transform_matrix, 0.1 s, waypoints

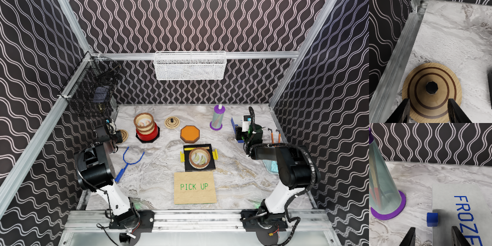R 465 -269 97, 92 9 -38, 10 -100 -1, 39. L 438 473 68, 75 18 -64, 22 -97 0, 44. Camera -124 53 879, 62 1 -78, 0 -100 -1
right matrix: 0.377 0.096 0.921 0.465 0.032 -0.995 0.091 -0.269 0.926 -0.005 -0.378 0.097; gripper: 0.039
left matrix: 0.622 0.224 0.750 0.438 0.140 -0.974 0.176 0.473 0.771 -0.004 -0.637 0.068; gripper: 0.044

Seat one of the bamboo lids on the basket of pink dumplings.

right matrix: 0.377 0.098 0.921 0.466 0.029 -0.995 0.094 -0.269 0.926 -0.008 -0.378 0.098; gripper: 0.040
left matrix: 0.627 0.218 0.748 0.438 0.139 -0.976 0.168 0.473 0.767 -0.002 -0.642 0.066
